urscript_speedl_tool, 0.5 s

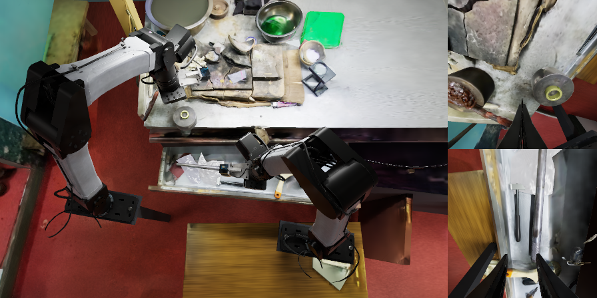R 91 885 176, -12 99 2, 11 -1 99, 44. L -149 721 390, -1 100 5, 34 5 -94, 2. Camera 792, 0 95 30, 100 0 0

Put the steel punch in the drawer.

speedl(in_tool([-0.103, 0.004, -0.097, 0.00, 0.01, 0.00]), a=5) # right
rq_move(68) # right
speedl(in_tool([-0.001, 0.137, -0.001, -0.05, 0.01, 0.39]), a=5) # left
rq_move(255) # left
